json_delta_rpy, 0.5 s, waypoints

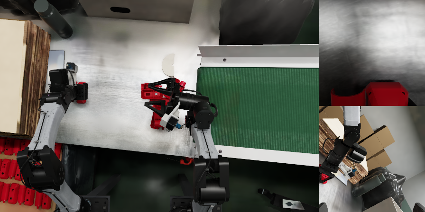R 421 -51 267, 14 98 12, 51 -17 84, 94. L 495 272 21, 36 0 -93, -5 -100 -2, 70. Camera 286 -92 1083, 12 1 -99, 0 -100 -1

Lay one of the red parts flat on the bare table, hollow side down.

{"right": {"position": {"x": 0.0, "y": 0.0, "z": -0.1}, "rotation": {"roll": 0.0, "pitch": 0.1, "yaw": 0.0}, "grip": 1.00}, "left": {"position": {"x": -4.9, "y": 8.4, "z": -6.0}, "rotation": {"roll": 1.8, "pitch": 1.3, "yaw": 0.2}, "grip": 0.62}}
